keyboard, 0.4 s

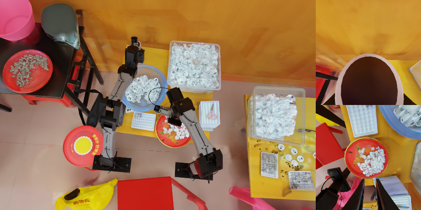R 92 1071 259, -8 100 2, 30 0 95, 26. L -118 1086 672, 6 51 86, 100 1 -8, 58. Camera 1238, 1 96 30, 100 -1 0

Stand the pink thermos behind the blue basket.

L> a36 r16 s26 k2 q4 j1 x18
